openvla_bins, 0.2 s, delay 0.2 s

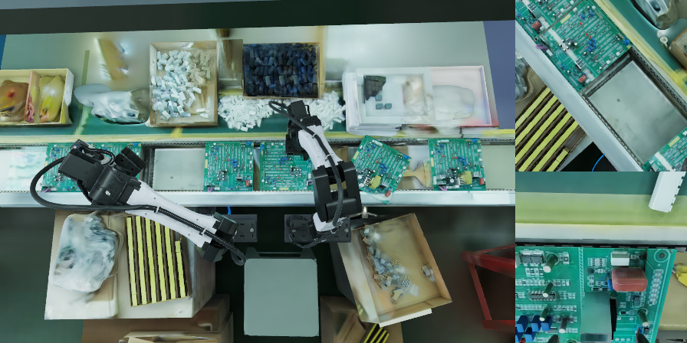R 144 -74 1112, 5 19 98, 100 0 -5, 43. L -365 2 825, -35 -14 93, 65 -75 13, 92. Camera 1234, -5 -19 -98

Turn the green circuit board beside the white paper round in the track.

128 129 131 128 128 128 120 128 128 128 128 128 128 255
